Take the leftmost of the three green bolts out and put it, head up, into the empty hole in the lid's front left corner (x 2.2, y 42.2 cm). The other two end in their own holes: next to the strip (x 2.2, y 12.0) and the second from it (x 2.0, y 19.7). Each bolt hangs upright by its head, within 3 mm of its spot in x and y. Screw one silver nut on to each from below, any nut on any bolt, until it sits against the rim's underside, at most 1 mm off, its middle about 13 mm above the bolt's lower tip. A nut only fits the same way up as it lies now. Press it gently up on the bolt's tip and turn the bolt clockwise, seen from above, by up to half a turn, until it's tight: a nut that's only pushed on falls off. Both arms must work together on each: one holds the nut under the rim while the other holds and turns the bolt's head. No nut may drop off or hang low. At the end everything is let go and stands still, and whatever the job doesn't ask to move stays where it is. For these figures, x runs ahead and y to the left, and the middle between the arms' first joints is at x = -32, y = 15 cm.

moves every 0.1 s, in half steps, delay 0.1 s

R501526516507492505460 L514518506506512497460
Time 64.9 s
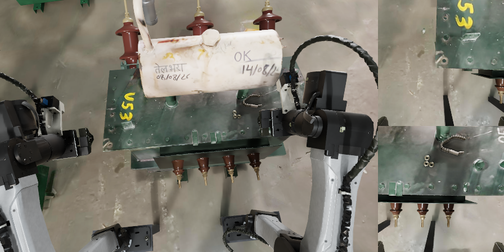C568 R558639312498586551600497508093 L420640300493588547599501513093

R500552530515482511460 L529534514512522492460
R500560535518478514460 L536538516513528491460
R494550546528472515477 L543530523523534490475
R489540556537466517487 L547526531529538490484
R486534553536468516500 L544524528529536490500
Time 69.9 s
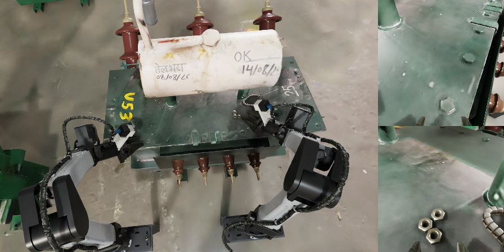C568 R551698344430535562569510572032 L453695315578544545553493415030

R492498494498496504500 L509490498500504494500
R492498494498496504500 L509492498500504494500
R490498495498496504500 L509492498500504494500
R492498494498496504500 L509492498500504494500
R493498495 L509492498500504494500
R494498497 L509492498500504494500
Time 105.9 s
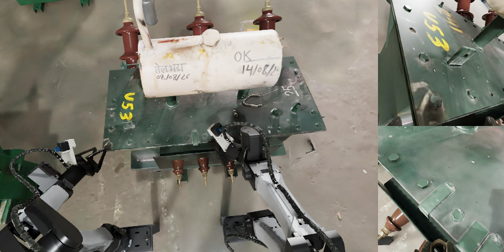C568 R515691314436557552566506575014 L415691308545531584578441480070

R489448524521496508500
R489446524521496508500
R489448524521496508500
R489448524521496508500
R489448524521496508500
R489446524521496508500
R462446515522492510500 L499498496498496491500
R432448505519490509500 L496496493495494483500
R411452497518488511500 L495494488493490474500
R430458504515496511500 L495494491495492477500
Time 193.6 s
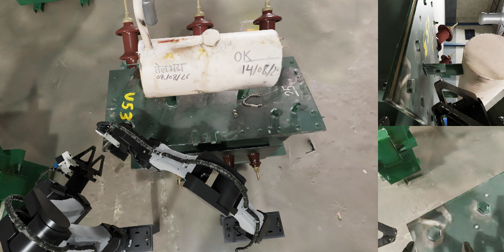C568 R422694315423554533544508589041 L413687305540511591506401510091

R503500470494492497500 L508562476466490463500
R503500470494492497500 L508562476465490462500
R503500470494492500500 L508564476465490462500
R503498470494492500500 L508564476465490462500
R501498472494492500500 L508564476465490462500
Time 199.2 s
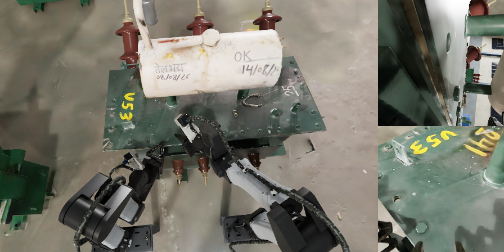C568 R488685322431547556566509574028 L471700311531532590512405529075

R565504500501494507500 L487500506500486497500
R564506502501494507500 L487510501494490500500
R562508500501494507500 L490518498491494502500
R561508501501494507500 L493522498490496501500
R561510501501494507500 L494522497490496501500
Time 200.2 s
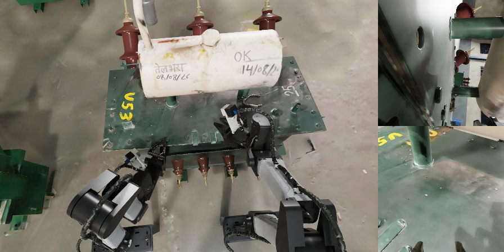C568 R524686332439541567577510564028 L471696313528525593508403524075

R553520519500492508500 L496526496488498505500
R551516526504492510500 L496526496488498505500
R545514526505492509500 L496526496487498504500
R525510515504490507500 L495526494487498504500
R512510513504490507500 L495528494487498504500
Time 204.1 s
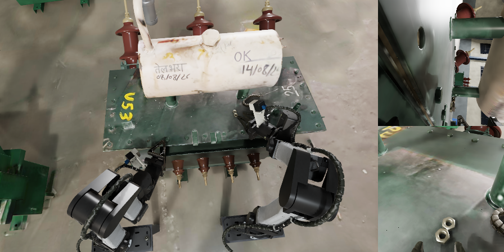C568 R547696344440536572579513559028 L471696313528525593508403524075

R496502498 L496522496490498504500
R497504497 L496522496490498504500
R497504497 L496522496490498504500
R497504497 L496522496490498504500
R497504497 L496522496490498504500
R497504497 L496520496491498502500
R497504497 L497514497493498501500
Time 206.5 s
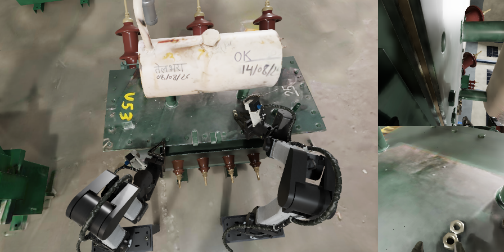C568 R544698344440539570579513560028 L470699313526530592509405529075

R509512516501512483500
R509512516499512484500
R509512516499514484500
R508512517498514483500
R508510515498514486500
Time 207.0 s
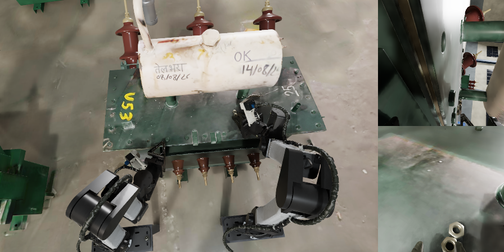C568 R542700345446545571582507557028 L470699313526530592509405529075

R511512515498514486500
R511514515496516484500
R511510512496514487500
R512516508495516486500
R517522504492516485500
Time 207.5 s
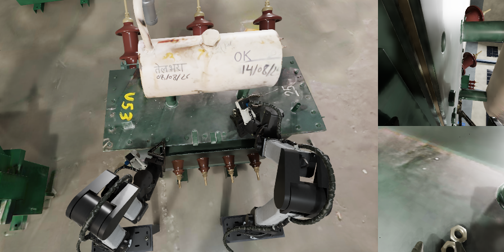C568 R541702347452549573584502554028 L470699313526530592509405529075

R500500500500500500500
R500500500500500500500
hold
hold
R510500499500502500495
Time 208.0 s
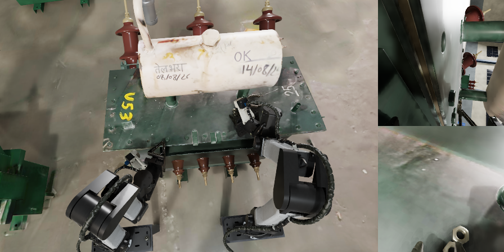C568 R541702348453549573584501554028 L470699313526530592509405529075

R516502499500502500495
R521502500501502499490
R524500500501502499490
R527502500501504499490
R520502498501502499492
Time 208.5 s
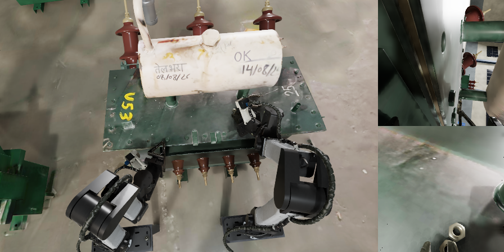C568 R542702347453549573585501553014 L470699313526530592509405529075

R513502499500502497494
R510502499500500497495
R507502499500502497495
R510502499
R510502499
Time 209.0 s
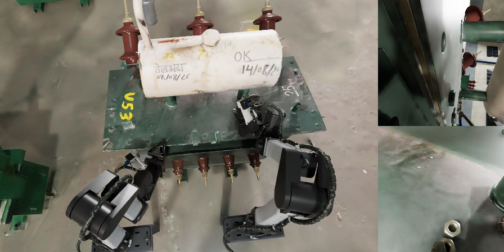C568 R543702347453549574585501553000 L470699313526530592509405529075

R510502499
R510502499
R510502499500502497505
R510502499
R508502500
R507502499
R507502499
R507502499
R507502499
R507502499
R507502499
R506502500
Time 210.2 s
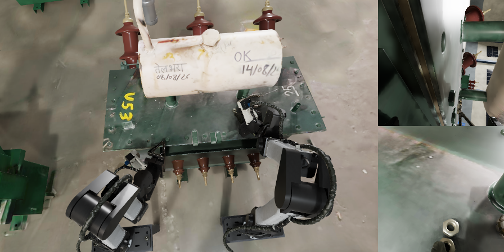C568 R544702347453549574585500553000 L470699313526530592509405529075

R504502499
hold
hold
R501498499501500501514
R500494500503498503510
R506492497498492504530
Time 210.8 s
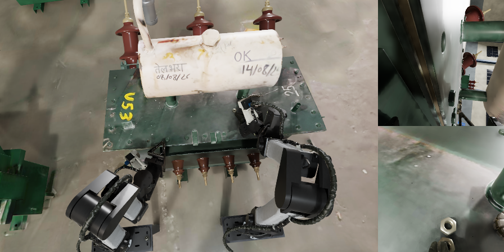C568 R545702347454549574585500553007 L470699313526530592509405529075

R507490496495484507522
R507488496493478507513
R503488494491474508500
R492494491494476508500
R485502487494482508500
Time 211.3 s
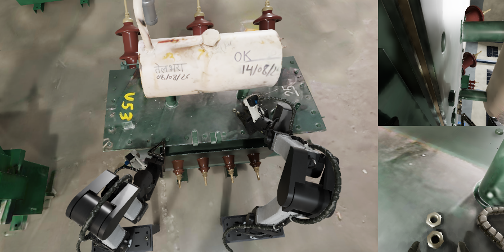C568 R549700348449550570582503558033 L470699313526530592509405529075

R479504486495486507500
R483500494498490507500
R486496499501492504500
R489492502503492506500
R490492504504494504500
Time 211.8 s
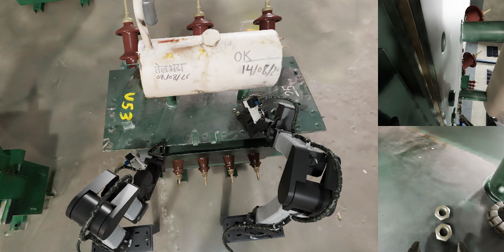C568 R548701346445552566579506561033 L470699313526530592509405529075

R488490505504494504500
R491492505504494504500
R491492505504494504500
R491492505504494504500
R491492505504496504500
R491490505504496504500
R491492505504496504500
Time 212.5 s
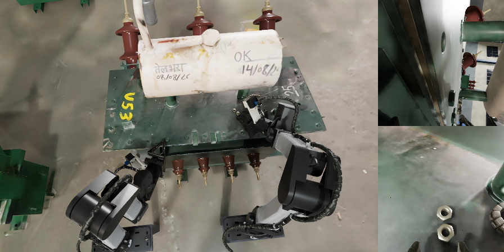C568 R548701346444552565578507562033 L470699313526530592509405529075

R493492507503496503500
R493492507
R494492505
R493494504
R493494504
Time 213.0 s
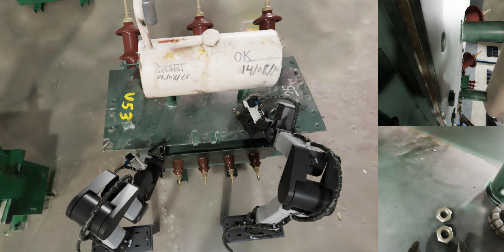C568 R548701346444551565578507562033 L470699313526530592509405529075

R493494504
R493494504
R493494504
R493494504
R493494504
R496496501
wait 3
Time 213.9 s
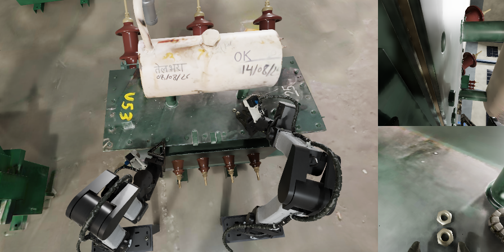C568 R547700346443550565578507563033 L470699313526530592509405529075

R497502506
R498506510501498501500
R499508514
R501508518503496500500
R499506517
R495506515504494499500
R494506508504494499500
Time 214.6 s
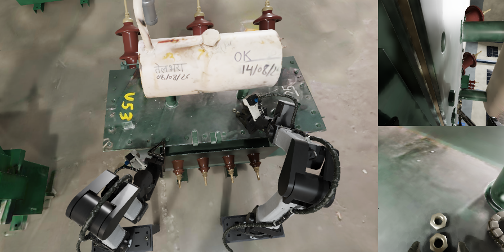C568 R547703349442551564577508564033 L470699313526530592509405529075

R494508505
R494512503
R494514503
R494520500
R496524496
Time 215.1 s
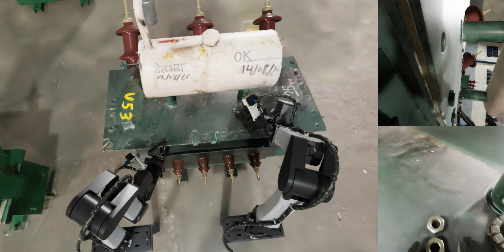C568 R547704350440549563575507566033 L470699313526530592509405529075

R500500500500500500500
R500500500500500500500
hold
hold
R496500496499498501495
R493500493499496501495
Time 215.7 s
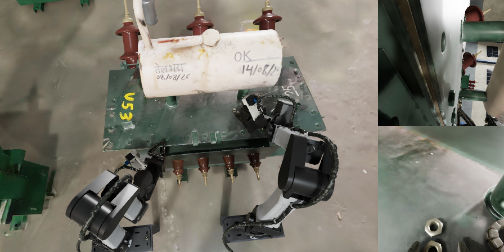C568 R547704351440548564575506566033 L470699313526530592509405529075

R493500493499496501490
R496500496499498501490
R497500497499498501490
R499500496499498501490
R499500496500500500491
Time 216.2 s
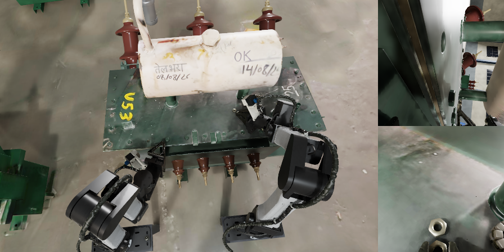C568 R546704350438548563574507567017 L470699313526530592509405529075

R497502497500500500492
R497500497500500500495
R499500499500500500495
R488478481498492504505 L500500494
R476454468497486506500 L502500490500502500500
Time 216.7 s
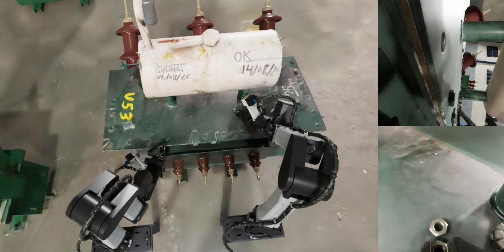C568 R546704350438548562573507568015 L470699313526530592509405529075

R468436456497482508500 L502500487
R456430446500478508500 L502500487
R442434439501476510500 L501500489
R431450430498474510500 L500498492
R423468421494474511500 L499500493
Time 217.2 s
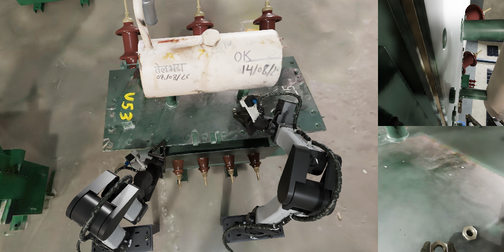C568 R540695343430546555565511575015 L470699312526530592509405529075

R422482414492474512500 L499500493
R423488416491476511500 L499500493
R423492421494476511500 L499502493
R423490424495476513500 L499502493
R423494427495476513500 L499502493
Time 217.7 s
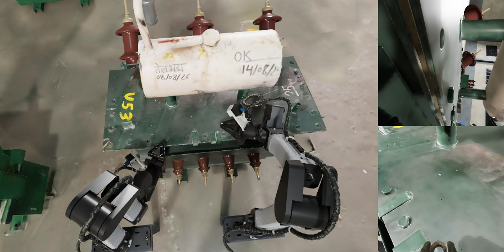C568 R525692330419543541552517584015 L470699312526530592509405529075

R424496431497478511500 L499502493
R424496437498478513500 L499502493
R424496440498480513500 L499502493
R423498445498480513500 L500502494
R423500448499480511500
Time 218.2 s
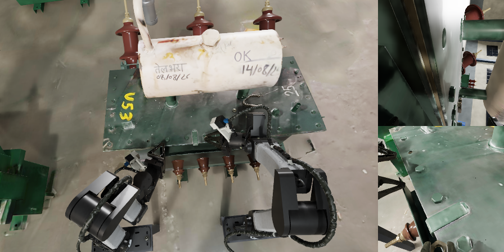C568 R509694317412539525536524590015 L470699311526530592509405529075

R424502453501482513500
R424508458499482514500
R422516462498482513500
R426518470497484511500
R447512478498490510500
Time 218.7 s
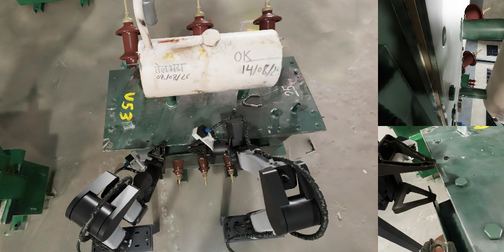C568 R493697308407534510520527594015 L470699311526530592509405529075

R458508484500492508500
R464510490500494508500
R464512487498492507500
R467510487498492507500
R473504492500494506500
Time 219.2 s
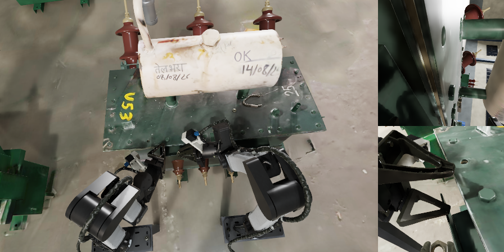C568 R484700305405531503513530594015 L470699311526530592509405529075

R478500496503496506500
R479498498503496506500
R477498499503496506500
R477498499501496504500
R479498498501496504500
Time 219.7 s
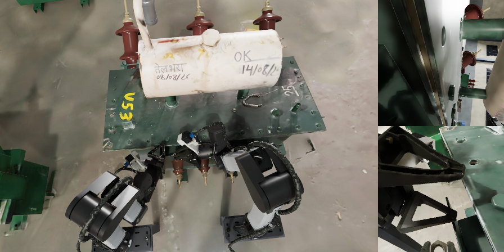C568 R480702304404529500509531594015 L470699311526530592509405529075

R486496499
R492496500
R494494500
R494494500
R494496500
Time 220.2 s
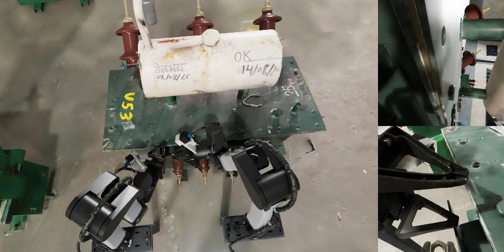C568 R478703304404528499508532595015 L470699311526530592509405529075

R494496500
R496496498
R496496498
R496496498
R496496498
R496496498
R496496498
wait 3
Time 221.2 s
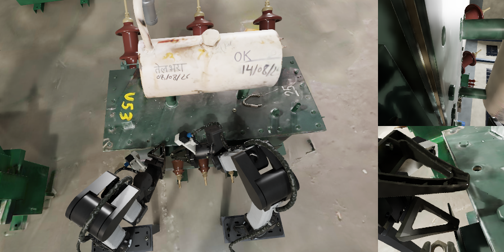C568 R478702304404527499507531595015 L470699311526530592509405529075

hold
R483504505505508493500
R467508508506514489500
R470510511508516488500
R474512519508520488500
R482514525509522486500
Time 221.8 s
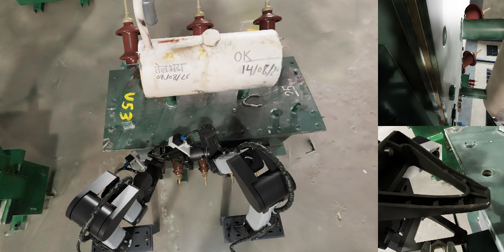C568 R473703302405531500509529595015 L470699311526530592509405529075

R482514525509522486500
R488510519508518490500
R493510522508518490500
R495512521508518490500
R495514518506516489500
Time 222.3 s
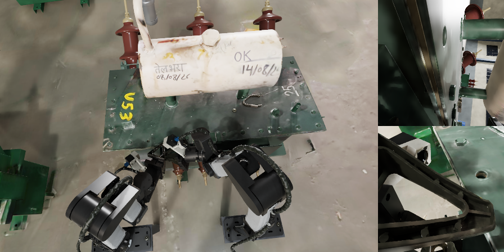C568 R470705304407536508518525595015 L470699311526530592509405529075

R498518515505516487500
R502522517506516486500
R504518516505514487500
R506514513502510490500
R508512512502508493500
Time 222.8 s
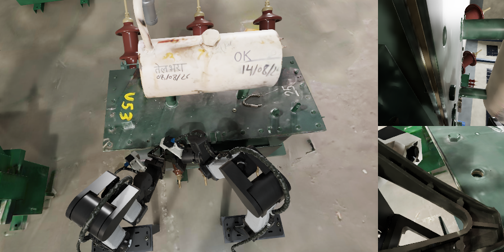C568 R468707304409540513524522595015 L470699311526530592509405529075

R507510510502508493500
R507508510502506496500
R507508510502506496500
R507508507502506496500
R507508507502506496500
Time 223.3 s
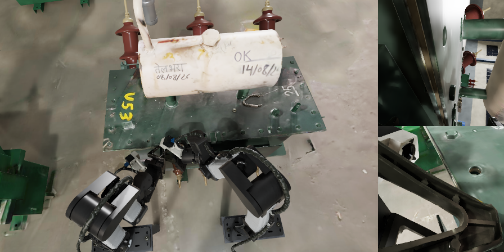C568 R469707305410541514525521594015 L470699311526530592509405529075

R505506509502506496500
R507506507502506496500
R507506507502506496500
R507506507502506496500
R507506507502506496500
R507506507502506496500
R505506506
R506504503
R503504500
R503504500
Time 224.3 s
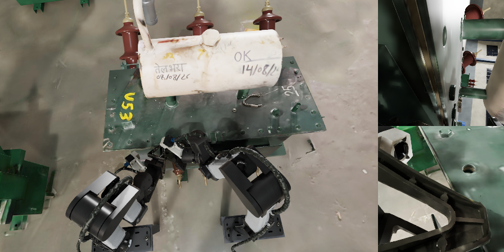C568 R469708306411542517527520594015 L470699311526530592509405529075

R503502497
R503502497
R503502497
R503502497
R503502497
R503502497
R503502497
R503502497
R502504496499498499500
R503506494
R502504496
hold
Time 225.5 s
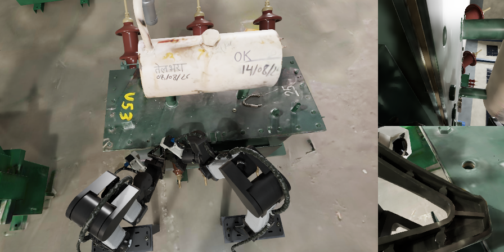C568 R469708306411543517528521594015 L470699311526530592509405529075

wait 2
R497504500500500497500
R496506498502502496500
R496506498
R497504500
R499504501
hold
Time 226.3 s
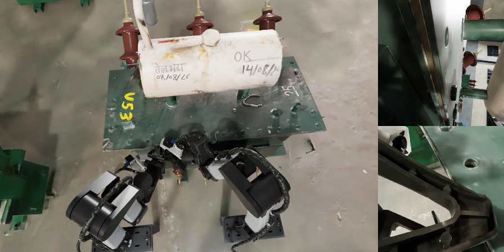C568 R469709305412544517528520594015 L470699311526531592509405529075

hold
hold
hold
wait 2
L501496501
L501496501
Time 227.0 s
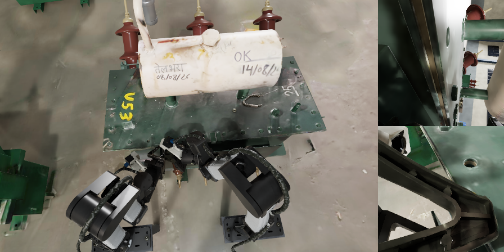C568 R469709305412544518529520594015 L470700311526531591510405529075

L501496501
L501496501
L501496501
L501496501
L501496501
L501496501
L501496501
L501496501
L501496501
L501496501
L501496501
L501496501
L501494501
L501494501
R499496501 L501494501
R497492503501500504500 L501494501
R497492503 L501494501
R498492504 L501494501
R497492503 L501494501
R497492503 L501494501
R497492503 L501494501
R497492503 L501496501
R497492503 L501496501
R497492503 L501494501
R499492501 L501496501
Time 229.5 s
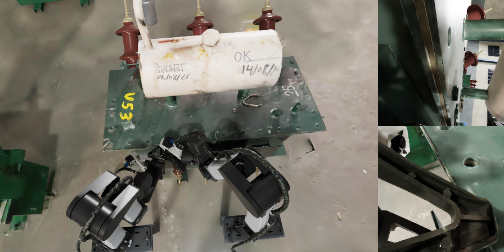C568 R469709305412545518529519594015 L470700311526531591510405530075

R499492501 L501496501
R499494501
R499494501
R499494501
R499494501
R499494501
R497494500
R499494499
R499494499
R499496499
R499496499
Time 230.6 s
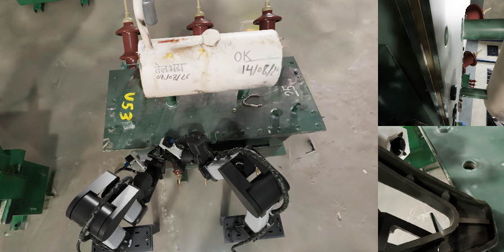C568 R469709306412544518529519594015 L470699311526530592509405529075

R499496499
hold
R500496497
R500496497
R500498497
R499498496499498501514
R499498496499498501513
R499498496499498501508
R499498496
R499498496
